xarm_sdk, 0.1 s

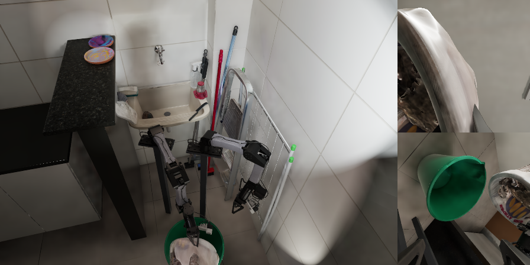R -193 -380 -279, -54 38 -75, -77 13 62, 92. L -482 -199 -220, -88 -45 -14, -12 -7 99, 19. Camera -987 -316 1199, 68 14 -72, 20 -98 0
right.set_servo_cartesian([-192.9, -380.4, -279.3, 140.3, 12.9, -109.9])
right.set_gripper_position(850)
left.set_servo_cartesian([-482.3, -198.8, -220.3, 97.9, 0.3, -62.6])
left.set_gripper_position(171)

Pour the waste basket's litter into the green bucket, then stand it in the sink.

right.set_servo_cartesian([-193.0, -380.4, -279.2, 140.2, 12.9, -110.0])
left.set_servo_cartesian([-468.3, -213.7, -215.4, 94.0, 6.3, -60.4])
left.set_gripper_position(0)
